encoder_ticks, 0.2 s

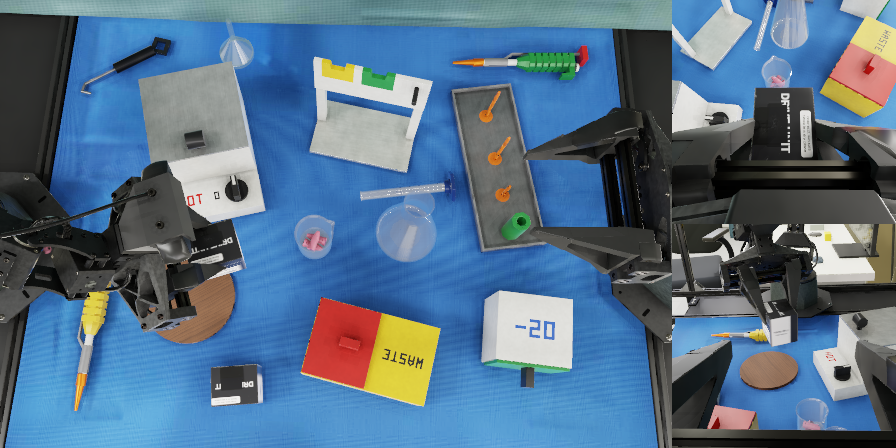R joints 1 -56 68 0 -14 2, 0 -179 314, -1 100 3, 100 1 -4, 67. L joints -20 -22 49 43 36 -68, -26 140 165, 21 -63 -75, -94 -33 1, 41. Camera -180 4 819, 27 0 -96, 3 -100 1
2063,1416,2826,2053,1886,2070,67,1826,1794,2609,2538,2460,1269,41

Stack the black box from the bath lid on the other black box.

2063,1416,2826,2053,1886,2070,67,1765,1824,2599,2580,2461,1213,0
